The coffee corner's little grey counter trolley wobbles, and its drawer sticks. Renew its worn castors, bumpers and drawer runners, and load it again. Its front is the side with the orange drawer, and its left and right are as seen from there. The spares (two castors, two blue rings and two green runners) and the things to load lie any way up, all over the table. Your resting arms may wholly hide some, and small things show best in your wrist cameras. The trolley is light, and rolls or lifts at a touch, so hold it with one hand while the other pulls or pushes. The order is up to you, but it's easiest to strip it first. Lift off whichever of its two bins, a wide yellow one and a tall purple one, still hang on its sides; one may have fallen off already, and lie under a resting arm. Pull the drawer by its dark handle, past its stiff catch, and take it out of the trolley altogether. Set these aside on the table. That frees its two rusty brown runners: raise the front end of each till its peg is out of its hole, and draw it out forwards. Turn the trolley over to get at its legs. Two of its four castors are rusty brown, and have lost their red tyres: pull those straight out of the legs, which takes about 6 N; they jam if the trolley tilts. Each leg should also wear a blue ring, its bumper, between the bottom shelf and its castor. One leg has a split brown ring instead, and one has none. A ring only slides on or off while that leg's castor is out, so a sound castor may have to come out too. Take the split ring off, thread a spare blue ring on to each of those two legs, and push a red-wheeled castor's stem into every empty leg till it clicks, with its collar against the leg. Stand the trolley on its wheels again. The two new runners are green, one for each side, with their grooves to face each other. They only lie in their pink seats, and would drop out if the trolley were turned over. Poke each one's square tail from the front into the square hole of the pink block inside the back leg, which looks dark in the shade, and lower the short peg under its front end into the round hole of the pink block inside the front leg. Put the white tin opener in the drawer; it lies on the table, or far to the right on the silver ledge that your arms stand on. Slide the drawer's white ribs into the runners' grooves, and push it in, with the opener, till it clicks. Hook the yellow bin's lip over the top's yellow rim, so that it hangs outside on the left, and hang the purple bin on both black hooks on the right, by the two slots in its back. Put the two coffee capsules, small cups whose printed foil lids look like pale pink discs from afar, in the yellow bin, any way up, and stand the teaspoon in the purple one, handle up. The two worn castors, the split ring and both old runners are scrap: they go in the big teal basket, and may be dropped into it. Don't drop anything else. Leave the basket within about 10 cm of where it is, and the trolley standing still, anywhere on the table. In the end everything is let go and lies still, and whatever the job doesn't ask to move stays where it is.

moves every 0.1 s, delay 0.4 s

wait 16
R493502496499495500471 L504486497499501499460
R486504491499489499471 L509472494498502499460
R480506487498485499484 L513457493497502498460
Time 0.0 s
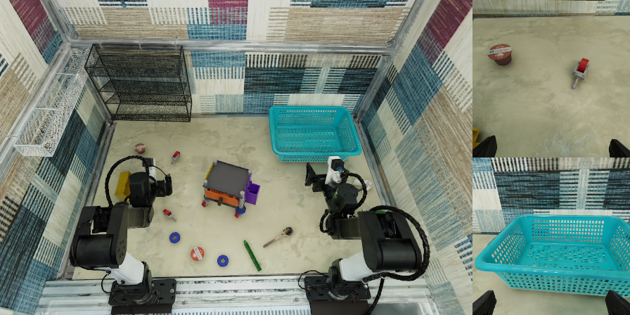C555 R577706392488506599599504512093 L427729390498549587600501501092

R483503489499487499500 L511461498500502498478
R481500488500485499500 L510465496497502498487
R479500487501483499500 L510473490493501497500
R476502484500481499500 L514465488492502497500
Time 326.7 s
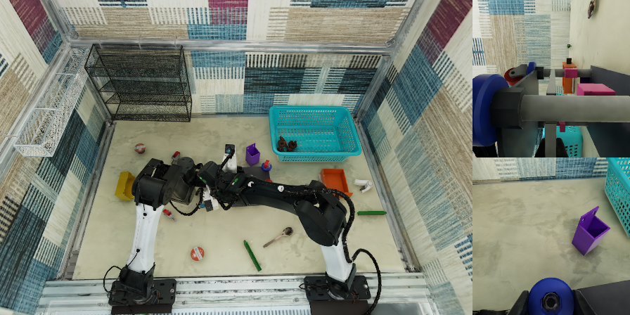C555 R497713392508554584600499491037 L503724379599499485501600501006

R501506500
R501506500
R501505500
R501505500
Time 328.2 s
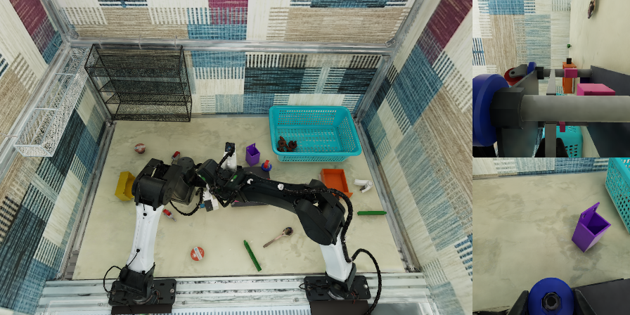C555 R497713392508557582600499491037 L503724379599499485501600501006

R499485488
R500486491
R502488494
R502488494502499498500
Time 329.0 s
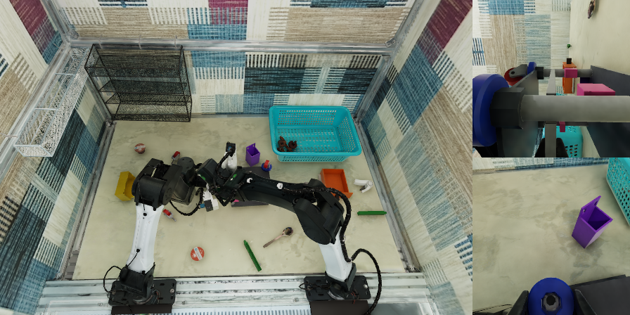C555 R498715392508559580599500489037 L503724379599499485501600501006

R501490495503499498500
R501490495503499498500
R501490496503499498500
R501490496503499498500
R502490496503499498500
R502490496
R502490496
R502490496
R502491496
R502491497
R501493498
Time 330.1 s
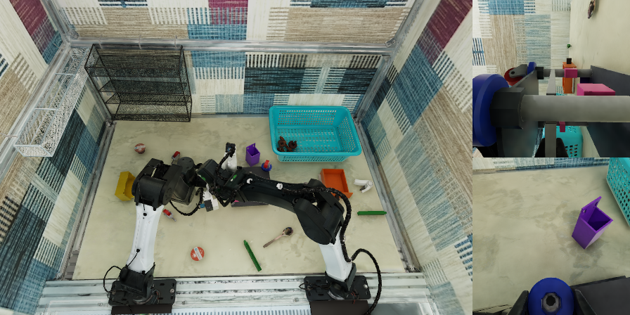C555 R498715392508558581600500490037 L503724379599499485501600501006

R501495499 L500501502
R501498500 L499501502
R500500503 L500501502
R500499505
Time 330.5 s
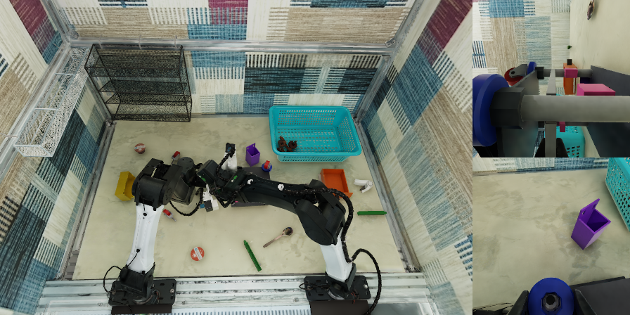C555 R498713391508557581600499491037 L503724378599499484501600503006

R500499505
R499499505
R499499505
R498499504
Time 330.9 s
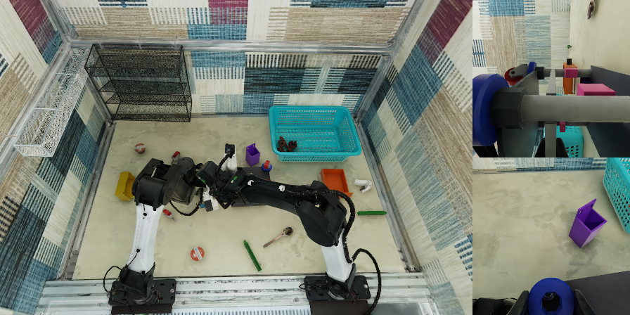C555 R498713390509558581600497491037 L503724379599499485501600501006

R498499503
R498500503
R499500503
R499500502
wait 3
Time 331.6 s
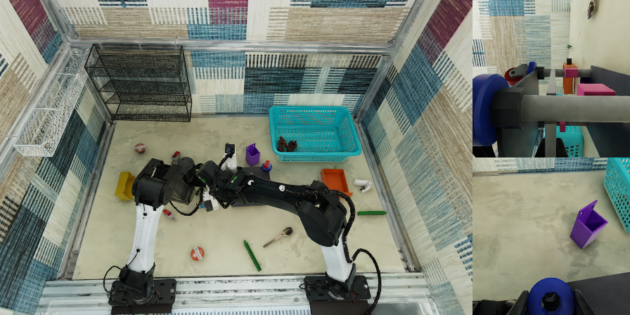C555 R498712390508557582600499491037 L503724379599499485501600501006

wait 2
R499502500
R499503500
R500503499
R500503499
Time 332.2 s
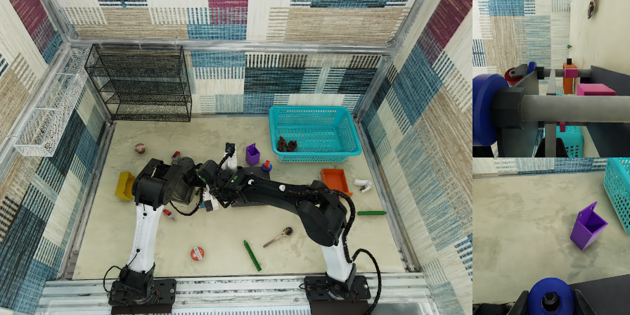C555 R498712391508557582600499491037 L503724379599499485501600501006

R500504500
R500505500
R499507500
R500508499
R500509499
R501508499
R501509500
R502509501
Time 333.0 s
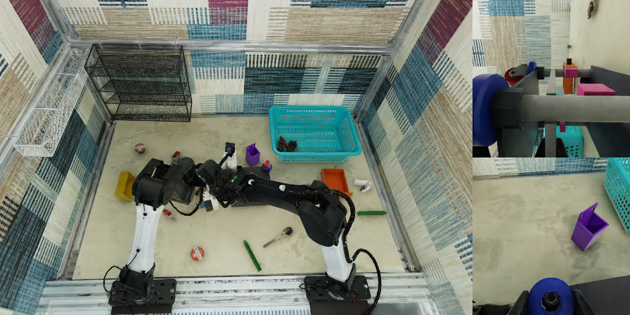C555 R497712391508557582600500491037 L503724379599499485501600501006

R502509502
R502508503
R502510502495500499500
R501512500492500500500
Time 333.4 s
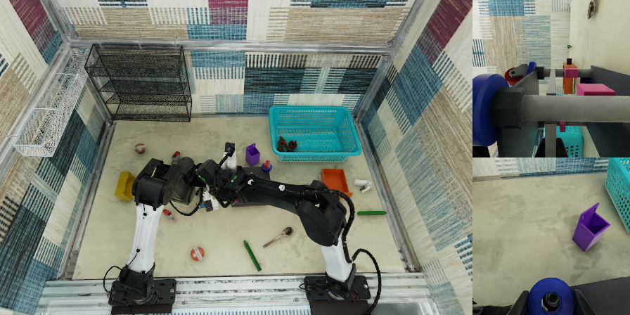C555 R497712391507556582600500491037 L503724379599499485501600501006

R501510499493499500500
R501510498494499500500
R501510498495499501500
R501510498495500501500
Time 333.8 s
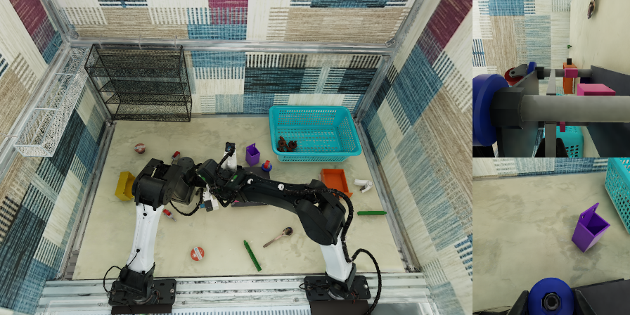C555 R497713392509557582600499490037 L503724379599499485501600501006

R501510498495500500500
R501510498496500500500
R501509498496499500500
R501509498497499500500
R501509498
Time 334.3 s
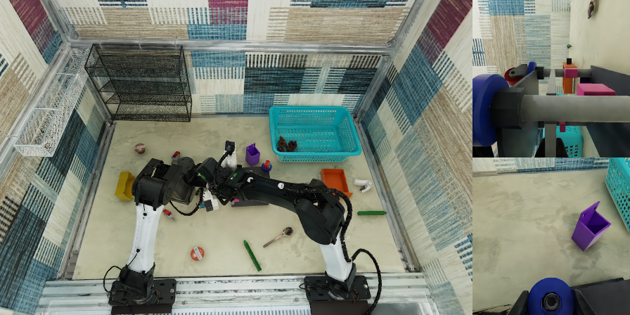C555 R497713392508559580600500490037 L503724379599499485501600501006

R501509498
R501508498
R501508498
R501508498
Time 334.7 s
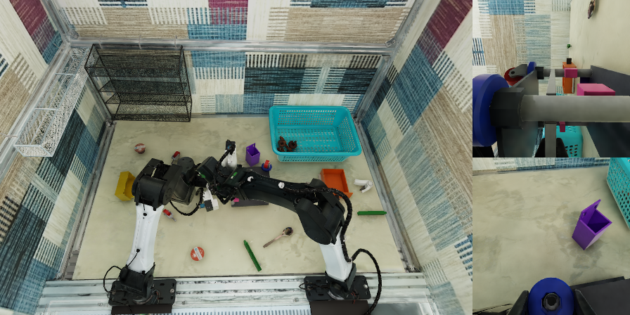C555 R497713392508560580600500490037 L503724379599499485501600501006

R501508498
R501508498
R501508498
R501507498
R501508498
R501507498
R501505498
R501501499
R501498499
R501495500
R499488497
R498484493
R497483490503500499500
R499483489503500498500
R499483488503500498500
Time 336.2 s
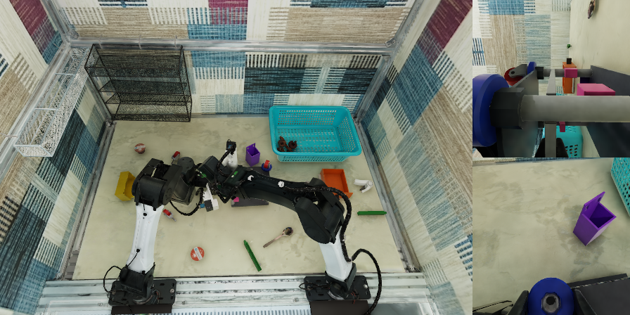C555 R498715392507564577600500491037 L503724379599499485501600501006

R500485491503500497500
R501486493503500497500
R501486493503500497500
R501488494503500497500
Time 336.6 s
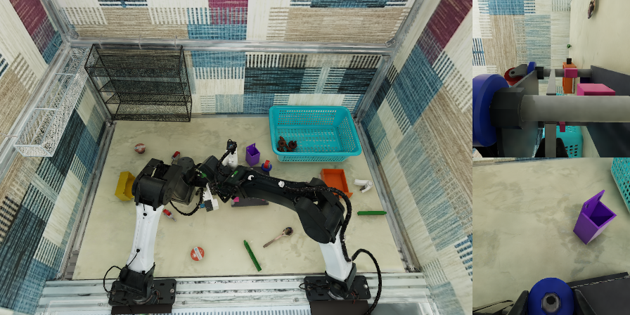C555 R498715392507564577599502490037 L503724379599499485501600501006

R502489496503500497500
R501489495503500497500
R501489495503500497500
R501489495503500497500
R501489495503500497500
R501489495503500497500
R502489495503500497500
R502490496503500497500
R501490497502500497500
R501491497 L499501502
R500491499 L499501502
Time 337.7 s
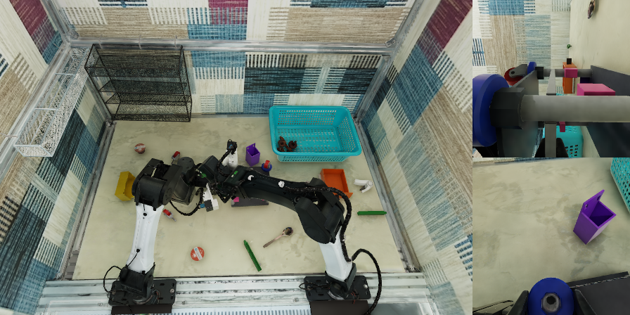C555 R498715392507563577599501490037 L503724379599499485501600501006

R500492500 L499502503497498501496
R499493500 L499502503496498501496
R499494501 L499502504496498501496
R499494501 L499502504497498501496
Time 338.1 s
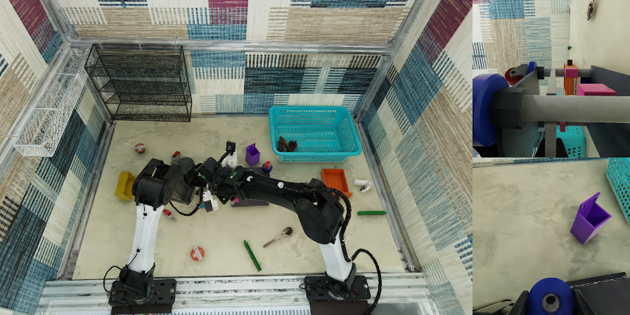C555 R498714391509562578599499490037 L503724378599499484501600504006

R499494501 L499502504496498501496
R499495501 L499502504496498501496
R499495501 L499502504496498501496
R499496501 L499502504496498501496
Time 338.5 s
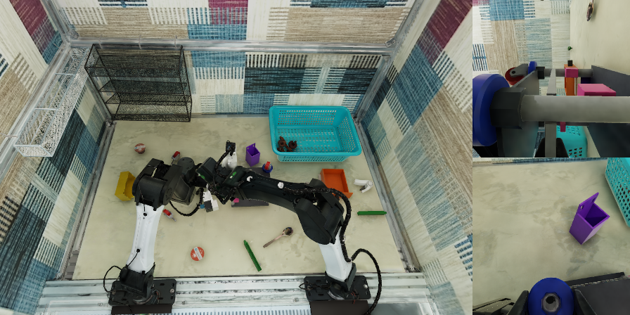C555 R498714391509562578599498490037 L503724378599499483502600505006

R499497501 L499502504496498501496
R499498501 L498502504496498501496
L499502504496498501496
L498502504496497501496
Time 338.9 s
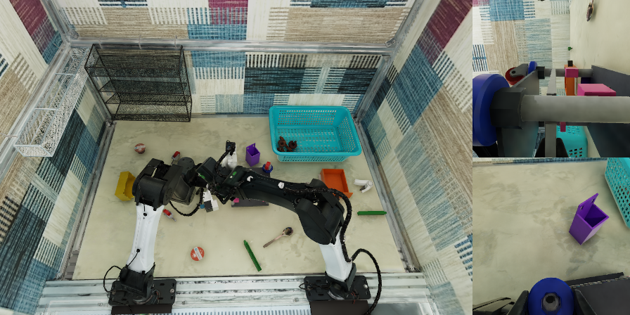C555 R498713391509562578599498490037 L503724378599499483502600505006

L499502504496498501496
L499502504496498501496
L498502504496498501496
L498502504496498501496
L499502504496498501496
L499502504496498501496
L499501504496498501496
L499502504496498501496
R500501502 L498502504497498501496
R501502501 L499501504497498501496
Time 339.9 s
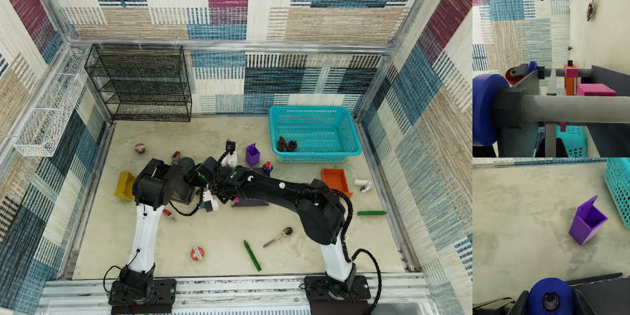C555 R498713390509562578599498490037 L503724378599499483502600504006

R501503501 L498501504497498501496
R502504500 L498501503497498501496
R502505500 L499501503497498501496
R502505500 L499501503497498501496
R503505500 L498501503497498501496
R503506501 L498501503497498501496
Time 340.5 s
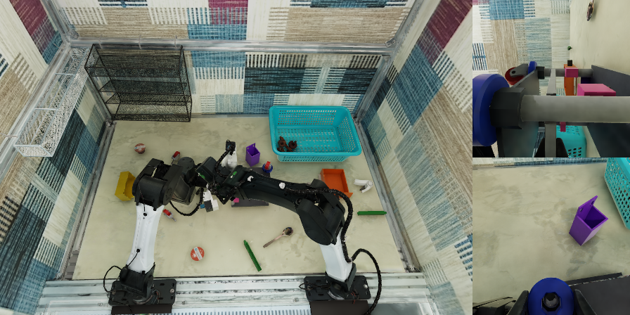C555 R498712390509562578599498490037 L503724378599499483501600504006

R503506502 L499501503497498501496
R503506503 L499501503497498501496
R503506504 L498501503497498501496
R503508504496500500500 L499501503497498501496
R503511503493500501500 L499501503497498501496
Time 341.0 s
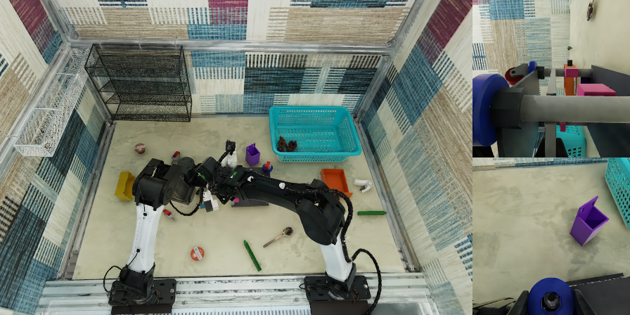C555 R498713391508561579599499490037 L503724378599499483501600504006

R502511502493500501500 L499501503497498501496
R501510501494500501500 L498501503497498501496
R500509501495500501500 L498501503497498501496
R500508501496500500500 L499501503497498501496
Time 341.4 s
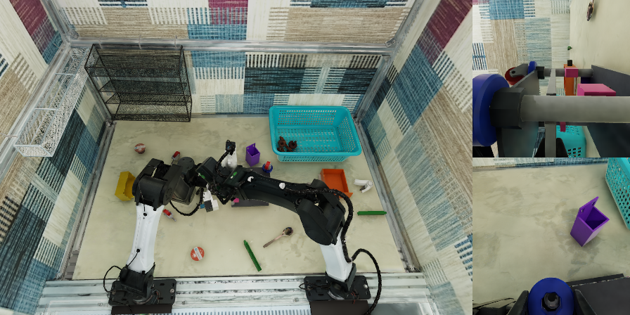C555 R498713391508561578600499490037 L503724378599499483501600504006

R500508501496500500500 L499501503497498501496
R500508501496500500500 L499501503497498501496
R500508501496500500500 L498501503497498501496
R500508501 L499501503498498501496
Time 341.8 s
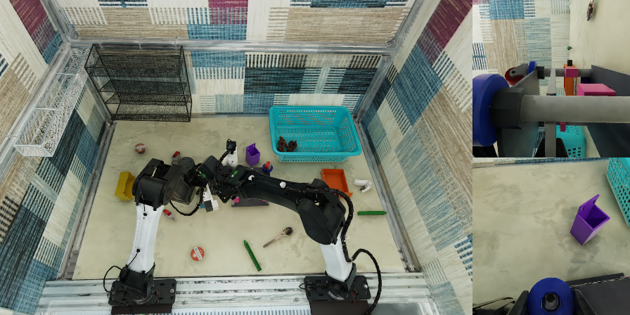C555 R498713391508563577600499491037 L503724378599499483501600504006

R500508501 L499501503498498501496
R500508501 L499501503497498501496
R500507500 L498501503498498501496
R500504500 L499501503498498501496
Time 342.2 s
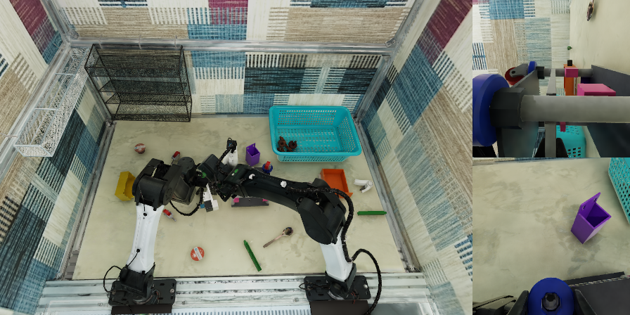C555 R498713391507565575600500491037 L503724378599499483501600503006

L499501503498498501496
L499501503498498501496
L499501503498498501496
R500500500501500500514 L499501503498498501496
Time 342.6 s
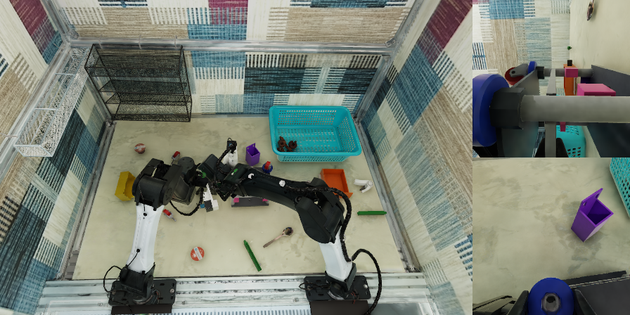C555 R498715391508566575600499491037 L503724378599499483501600503006

R501500500501500500511 L498501503498498501496
R501501500501500500508 L498501503498498500496
L499501502
L499501502498498501496
L499501502498498501496
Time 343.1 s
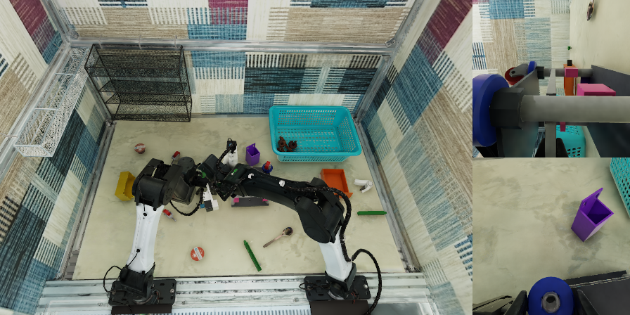C555 R498715391508566575600499491048 L503724378599499483501600503006

R500493491 L499501502
R497485482 L499501502
R506472480499498499494 L499501502
R514460480498496498494 L499500502
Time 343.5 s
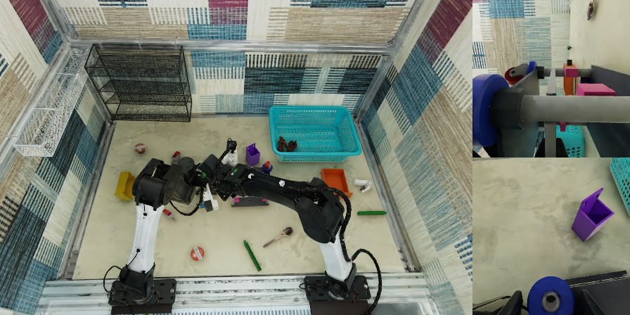C555 R498715391507566575600500491048 L503724378599499484501600503006

R531446487496491497488 L499501502
R544438494494486496488 L499500502
R550448497492483494491 L499500502
R550463498491482492500 L499501502
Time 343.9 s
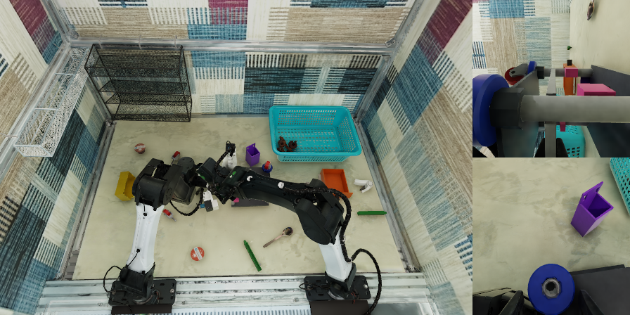C555 R499714387508567574600497492043 L503724378599499484501600503006

R541480494490481491500 L499500502
R537493492489478490500 L499500502
R538497492489477491500 L499501502
R535496493490479493500 L499501502
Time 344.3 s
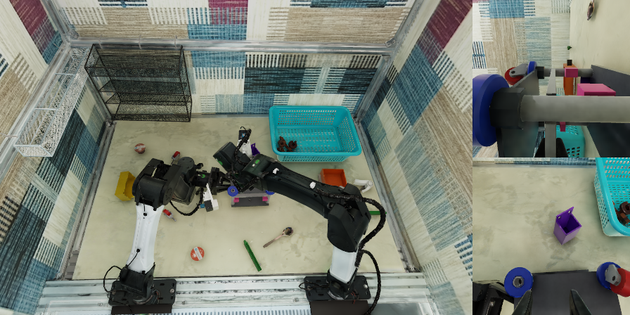C555 R513696389502569572600496501031 L503724378599499484501600502006

R536495494492479494500 L499500502
R534498493492478495500 L499500502
R531501492492478495500 L499500502
R532503493492478495500 L499500502
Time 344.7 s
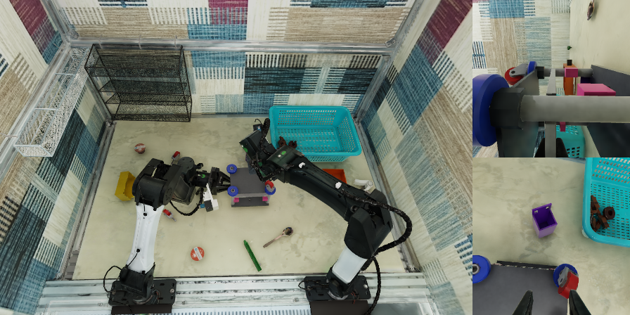C555 R527696389499577564598487517031 L503724378599499484501600502006

R531504494492477496500 L499500502
R530505493492478496500 L499500502
R531506493493478496500 L499500502
R530507492493477496500 L499500502
